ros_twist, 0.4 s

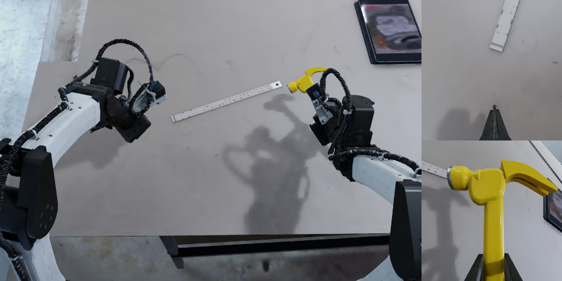R 466 -295 86, 82 1 -57, 35 -80 49, 22. L 428 164 58, 24 -32 -92, -77 -64 3, 0. Camera -4 4 874, 44 -1 -90, 0 -100 2

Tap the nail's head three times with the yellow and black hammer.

right_twist: {linear: {x: 0.002, y: -0.146, z: -0.022}, angular: {x: 0.30, y: 0.28, z: -0.27}}
right_gripper: {position: 0.000}
left_twist: {linear: {x: -0.021, y: 0.033, z: -0.008}, angular: {x: 0.32, y: 0.23, z: -0.01}}
left_gripper: {position: 0.000}
